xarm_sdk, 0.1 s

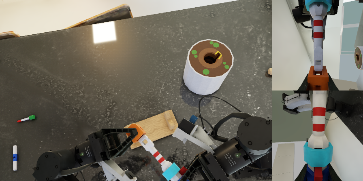R -4 -45 309, -25 93 -28, 18 -24 -95, 30. L 129 28 313, 9 -96 26, 15 -24 -96, 25. Camera 5 8 844, 39 -2 -92, -24 -97 -8
right.set_servo_cartesian([-3.5, -44.8, 309.2, -106.2, -6.3, 16.6])
right.set_gripper_position(275)
left.set_servo_cartesian([128.6, 27.7, 313.0, -74.9, 6.8, -172.6])
left.set_gripper_position(234)

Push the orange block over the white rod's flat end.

right.set_servo_cartesian([-3.3, -44.8, 309.1, -106.2, -6.2, 16.6])
right.set_gripper_position(0)
left.set_servo_cartesian([126.0, 25.8, 314.1, -74.8, 6.8, -172.5])
left.set_gripper_position(0)
